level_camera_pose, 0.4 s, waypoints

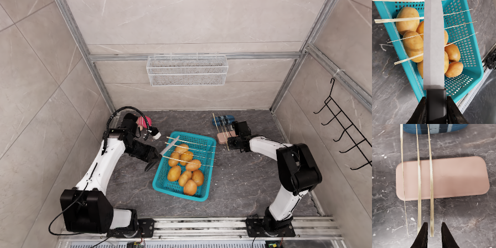R 265 818 554, -5 83 55, 100 0 9, 18. L -140 678 382, 59 80 11, 72 -46 -52, 24. Camera 883, -1 76 65, 100 1 0
R566704388495583555600500509018 L465669345559580511572454448024

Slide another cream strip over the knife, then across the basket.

R566712389495583555600499510018 L465669345559580511572454448000
